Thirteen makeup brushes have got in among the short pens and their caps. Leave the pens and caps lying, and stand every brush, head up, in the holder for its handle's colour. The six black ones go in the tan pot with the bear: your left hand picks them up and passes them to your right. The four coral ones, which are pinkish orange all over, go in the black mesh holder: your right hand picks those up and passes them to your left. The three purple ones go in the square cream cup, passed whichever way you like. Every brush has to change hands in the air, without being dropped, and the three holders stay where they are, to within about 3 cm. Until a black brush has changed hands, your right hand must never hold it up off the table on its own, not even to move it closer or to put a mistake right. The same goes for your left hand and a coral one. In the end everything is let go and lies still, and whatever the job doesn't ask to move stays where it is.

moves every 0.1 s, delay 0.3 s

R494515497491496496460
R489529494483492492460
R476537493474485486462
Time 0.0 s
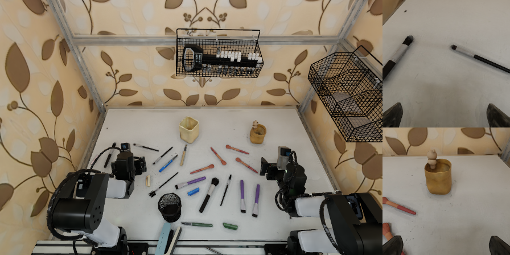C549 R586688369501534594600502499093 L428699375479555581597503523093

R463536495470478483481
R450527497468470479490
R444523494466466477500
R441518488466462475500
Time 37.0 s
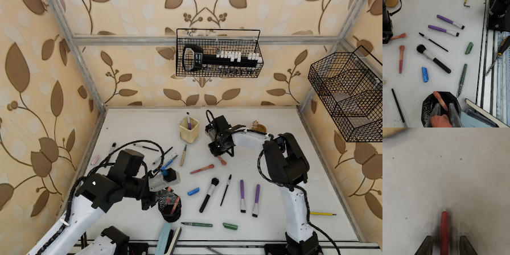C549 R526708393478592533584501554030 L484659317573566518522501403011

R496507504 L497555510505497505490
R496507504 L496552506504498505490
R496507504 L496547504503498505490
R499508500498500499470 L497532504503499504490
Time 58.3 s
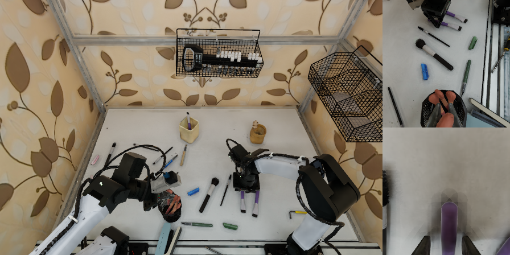C549 R551709342498600502599502489035 L483671319571568516522500402010

R506496491494501498486 L497527506502497503491
R505485489493501499488 L498518506502498503491
R498470492494503503488 L498511506503498502491
R487454502497506509488 L498508506503498502491
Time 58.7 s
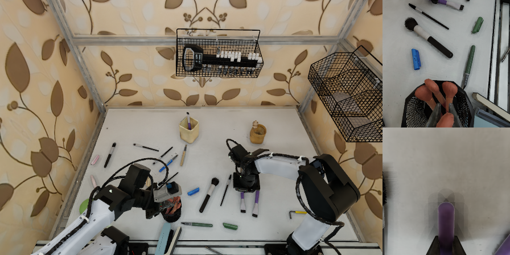C549 R552709342499600501599501489013 L482685317569571514522498403010

R473450513500510518490 L498508505502498502491
R464455516500512523490 L498508505502498503491
R460470510492515526490 L498508505502498503519
R455479506486517529490 L497507505502497502519
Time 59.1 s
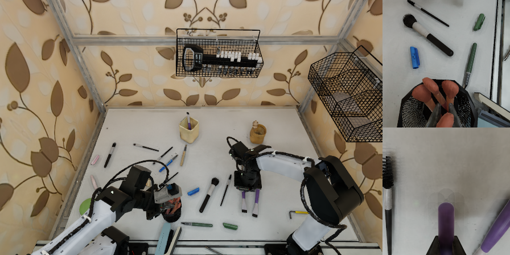C549 R549700342494600499599506486013 L482686317569571514522498403010

R451477507483518532490 L498507504502498502515
R448476509481517533490 L498505502
R446471511480516535490 L496496495498501502500
R445466514479515536490 L492488487495503502500
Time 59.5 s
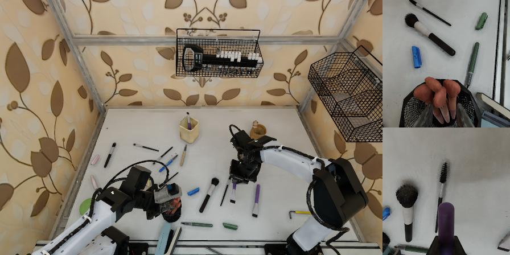C549 R539693344471595495591526469013 L482687318568572516523500403027

R447464514478513536490 L499465499505507498500
R449462513477511536490 L508442514516511492500
R453462513477508534490 L523429531531519486522
R457463513478506532490 L533429540541526483522
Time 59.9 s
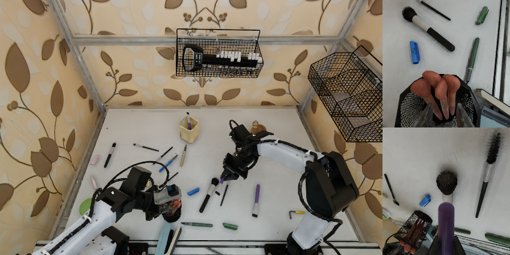C549 R526687347443581484575542449013 L480686317566574515522500402028

R462466512480503528490 L540443542543530484512
R467470509482501525490 L543455544544531485500
R475475507486499521490 L538464537539527487500
R481479506489499518490 L531469531534522488500
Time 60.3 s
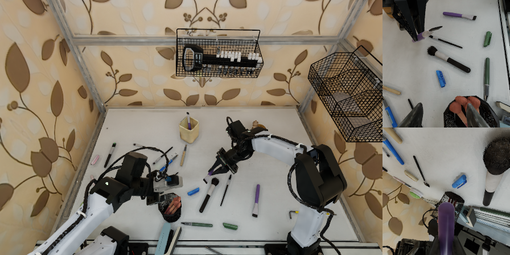C549 R514681349424560475558546433013 L488668329578559523506530405049

R487484506493499514490 L522472521525516490500
R490487506495499511490 L515478514516511493500
R493488506498499509490 L509482506510507495500
R494488506499499508490 L506483502506505495500
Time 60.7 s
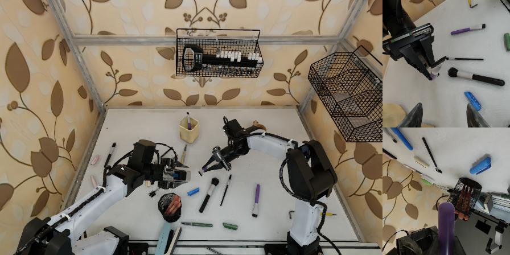C549 R509678350417547469552544427013 L497666340586547520490554416049

R494488506499499507490 L504485500504504496500
R495488506499499507490 L503486500503504496500
R495489505499499507490 L503487500502504496500
R496491503499499506490 L503487500502503496500
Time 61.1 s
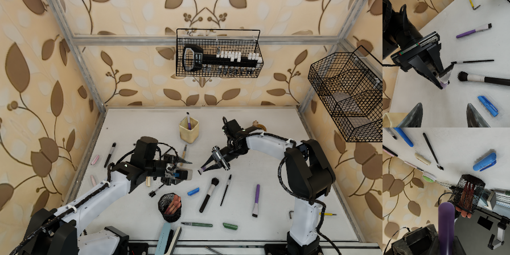C549 R509678351416545469551544426013 L498665342587545521488559420049

R497495501499499504490 L503489500502503497500
R498497501 L501493500
R500498501 L500497500
hold
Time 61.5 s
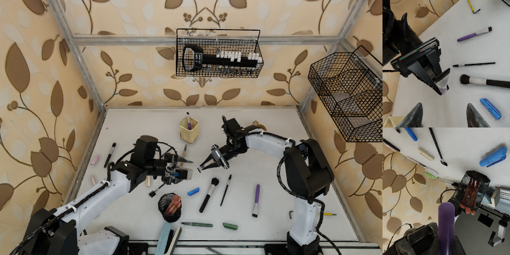C549 R507676351415541467550546426013 L499662341589542519488561422049

hold
hold
hold
hold
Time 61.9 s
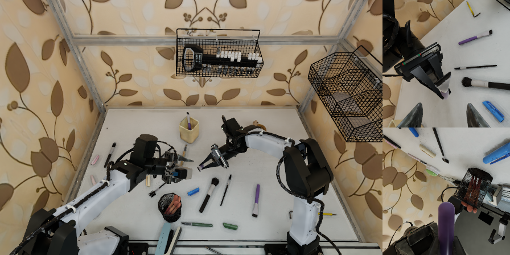C549 R507675351414539467549546426013 L499661341589541518487562422049

L505499508501496499500
L511496516504493498500
L523504513502495499500
L531513507500498500500
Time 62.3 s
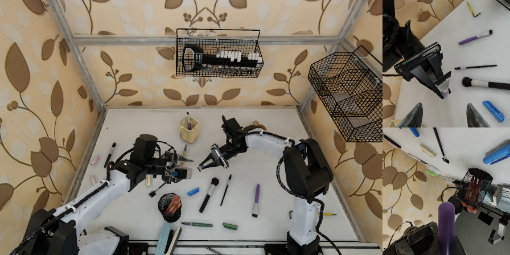C549 R507675351414539467549547427013 L499661342589541518488562423049

L528516502498499501500
L520513501498499502500
L510506503499497501493
L505503503500497501493
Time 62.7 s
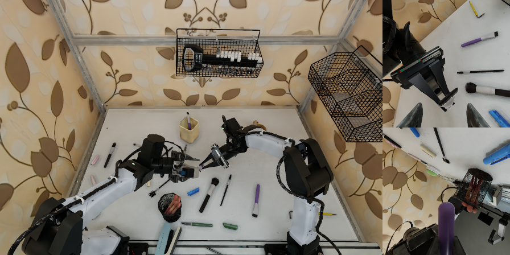C549 R507675352414539467549547427013 L508664343590541517487561422049

L502500504501497500488
L502500503501497500492
L502501503501497501489
L502501502501497501493
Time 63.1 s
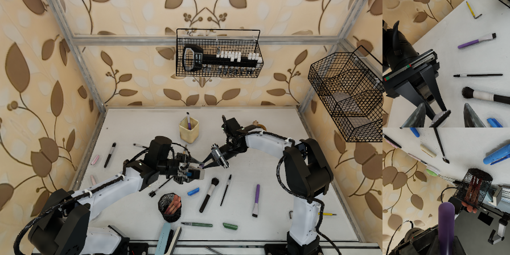C549 R507675352414539467549547427013 L510666343590541516487560421039

L501502502500498501468
L500502501500498500471
L500502500500499500487
L500502500500499500487
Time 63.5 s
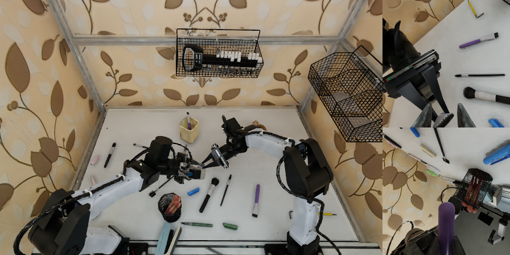C549 R507675351414539467549547427013 L510665343589541518488561422014

L500502500500499500487
R500501499
R501501498499500499524
R502501496498499499524
R509499493498498498518 L495502497497500502490
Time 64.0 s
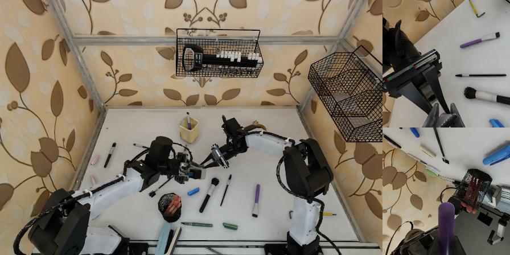C549 R507675352414540467550547427013 L510666343589541519488561422014

R516498491498497498500 L492503493494501502490
R528499500504498494500 L485499505489492503490
R536499508510499490500 L480492518486483503490
R545512505516498480500 L477491539478469503490
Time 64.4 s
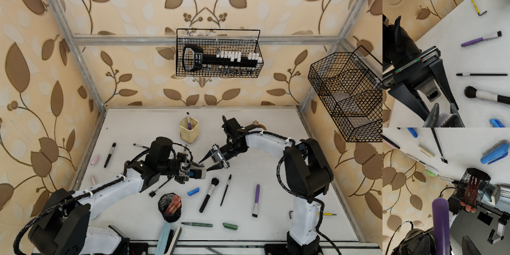C549 R509675351415540466551545427035 L510667343588543520489560421014

R552524495521497472500 L478492554472460504490
R564530480525493462500 L477491567469452502490
R575533472528490456500 L473493574467447500490
R583533470529486452500 L469491576470444497490
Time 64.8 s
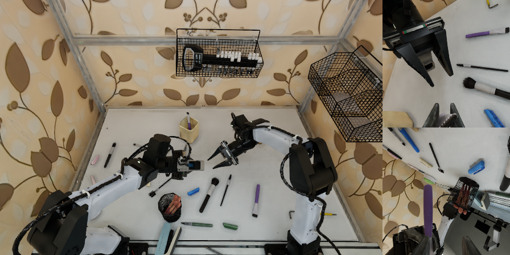C549 R520677355421555473556546431035 L505664352581549532507546412014

R588535470528484450500 L466487575473443494490
R584532470523483453500 L468486571479446492490
R580529469519483456500 L469485567483449490490
R565523473513485463500 L475486556489458490490
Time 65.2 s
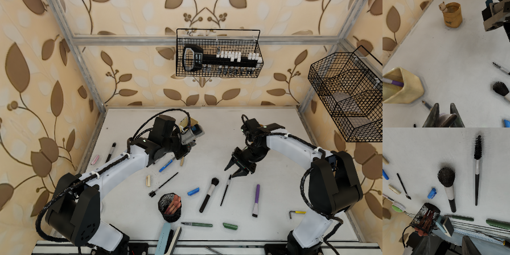C549 R541685346452587488578536449035 L500660377559560555554521419013

R553519475509487469500 L479486547493466491490
R536514482506490479500 L485489532496478494490
R525511484503492485500 L490490522498487496490
R516507490502495490500 L491493511499493499490
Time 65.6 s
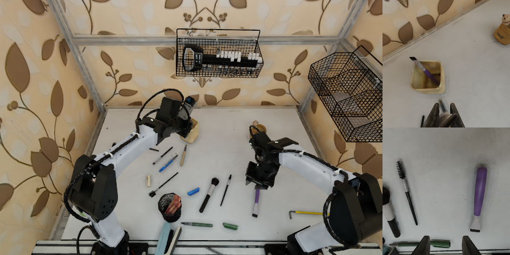C549 R560691337486599499592512463035 L496655397538562569585505448013

R510505493501496493500 L492495506499496500490
R508504495501497495500 L493497504
R507504494500497496500 L494496504
R506504494500497496500 L494496504
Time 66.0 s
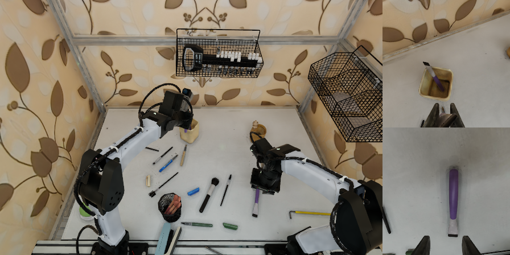C549 R564693335495600500594505467035 L495654402533561572591501458013

R506504494500497496500 L495496504
R505503495500498496500 L495497503
R503502497 L497499502
R502501499 L498501500
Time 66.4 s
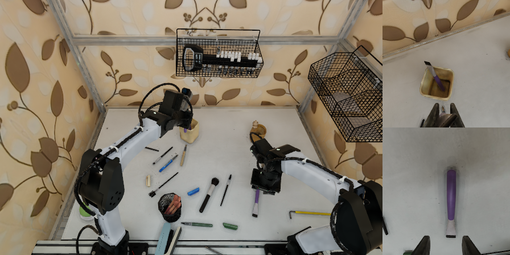C549 R565694334497600500595503468035 L494653402532561572591500459013

hold
hold
hold
hold
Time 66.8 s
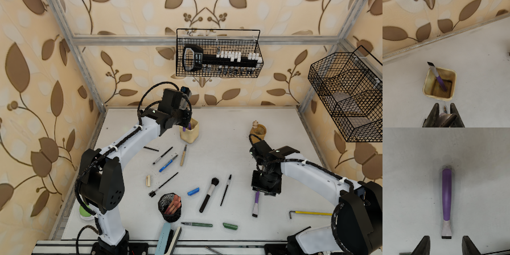C549 R566694333499600501595501469035 L493653402531562572591501459013

R497508516506498503500 L503500505
R493517533511497505500 L505500510
R499533527507499503500 L510499524501500500490
R505546515500501500500 L514498533502500500490
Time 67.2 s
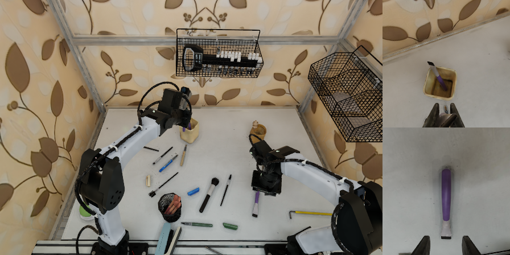C549 R566695334499600501595501470035 L493653403531562572591501459013

R507541504496502499500 L515496536503500499490
R504528503 L513495532503500498490
R501515506500501501500 L508502521
R501512503 L505507513
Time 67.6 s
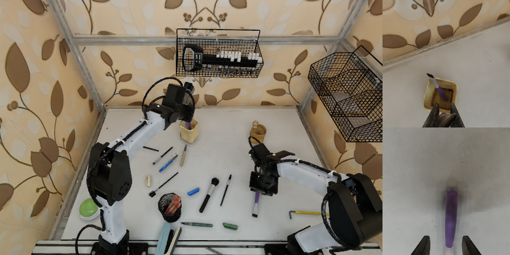C549 R567707336499600501596501471035 L498652413532560573591502459013

R501511501 L504526506498500501490
R502508500 L505540506497500502490
R501507500 L505555505495500503490
R502507500 L504567503492500504490
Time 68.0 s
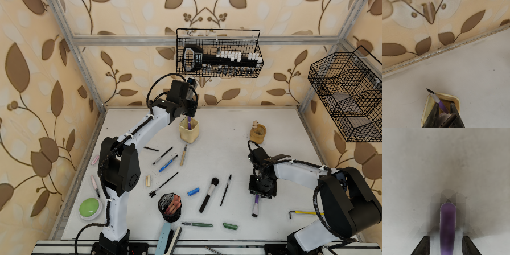C549 R567709337499600502596502472035 L499655418531560574591502460013

R502507500 L504562502492500504490
R502507500 L504552501494500504490
R503507496496501499465 L503533500497500502490
R504507492494501498465 L503521500499500501490
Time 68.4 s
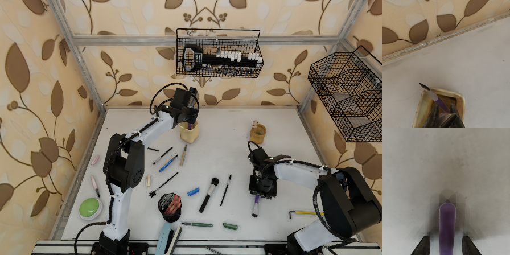C549 R567709337499600502596502472035 L499673419528568568591502460013

R503497489493502500486 L502512500
R501487487492504501488 L503508500
R494471495494508505488 L502508498
R484456509499512511488 L502509498
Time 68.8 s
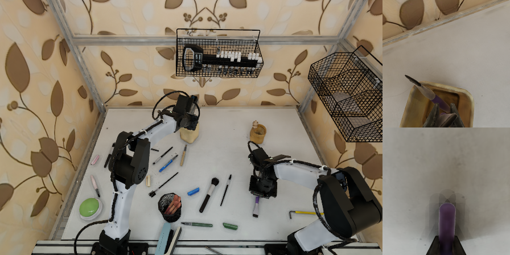C549 R568710337500600502596501472013 L499680420527570566591503460013

R469454528504518519490 L502509498499500500517
R461461535504524524490 L502509497499500500517
R454470536498529530490 L502508497499500500515
R449474538493533535490 L501506498
